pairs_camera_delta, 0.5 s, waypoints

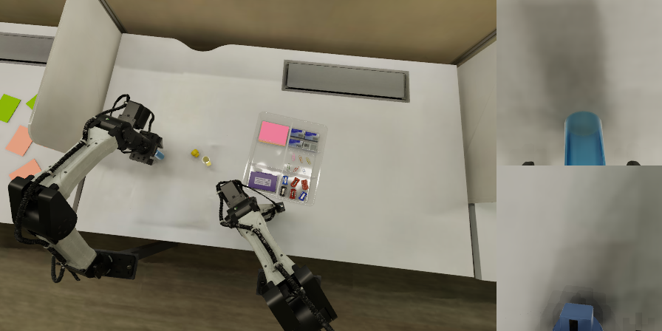R 11 170 845, 12 19 97, 23 95 -22, 52. L -325 -40 871, 14 24 96, 29 -94 19, 52. Camera 883, 0 -21 -98

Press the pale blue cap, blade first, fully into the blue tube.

R: position x=-3 y=-4 z=+6 rotation rx=-0.4 ry=+0.3 rz=+0.0 grip=-1 | L: position x=+2 y=-3 z=+9 rotation rx=-0.9 ry=-0.2 rz=+0.1 grip=-1
